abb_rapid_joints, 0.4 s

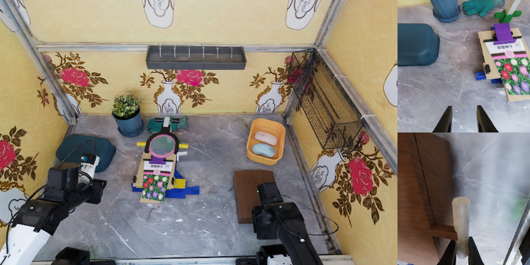R joints 5 45 29 -63 -1 95, 131 -292 68, 19 2 -98, -98 1 -19, 13. L joints -11 43 43 -45 0 0, 237 257 202, 69 -14 -71, -20 -98 0, 29. Camera -133 -62 902, 64 -2 -76, -2 -100 1
T_ROB_R: MoveAbsJ [4.8,44.9,28.5,-63.1,-0.8,94.9], vmax, fine, tool0;
T_ROB_R: g_MoveTo 13.4;
T_ROB_L: MoveAbsJ [-11.0,43.0,42.9,-44.8,0.2,0.3], vmax, fine, tool0;
T_ROB_L: g_MoveTo 29.3;

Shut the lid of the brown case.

T_ROB_R: MoveAbsJ [4.9,44.6,28.2,-63.2,0.0,94.9], vmax, fine, tool0;
T_ROB_R: g_MoveTo 9.5;
T_ROB_L: g_MoveTo 30.2;
